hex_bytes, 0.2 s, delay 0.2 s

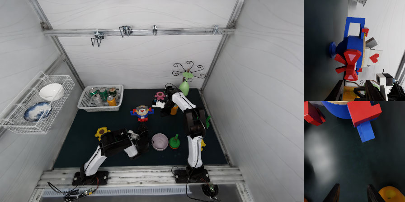R 84 790 548, -33 94 4, 28 5 96, 41. L -65 808 457, -10 3 99, -4 -100 2, 33. Camera 882, 0 76 65, 100 0 0

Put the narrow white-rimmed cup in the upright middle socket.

68684F7736C4736AE687F8038067FF8008008009DF
